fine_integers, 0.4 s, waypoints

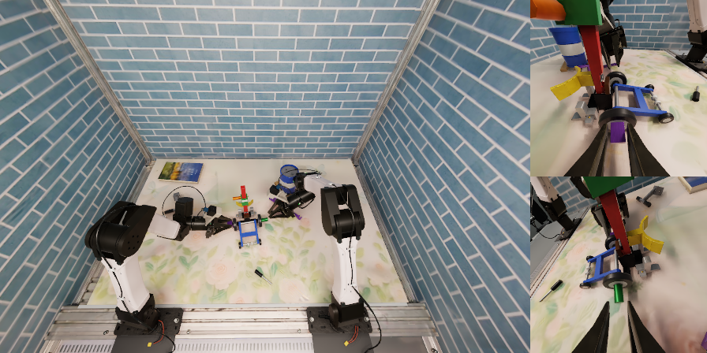R 360 -95 57, -26 84 -48, 94 10 -32, 23. L 323 82 45, 12 -96 -25, -99 -13 2, 25. Camera -53 -58 801, 64 -1 -77, -1 -100 1
36045,-9463,5672,-15571,-14419,-5433,2324,32346,8165,4491,15013,-13043,11485,2495

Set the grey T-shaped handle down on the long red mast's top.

35920,-9368,5878,-15452,-14570,-5492,2228,32818,8332,6732,15244,-12988,11611,2594
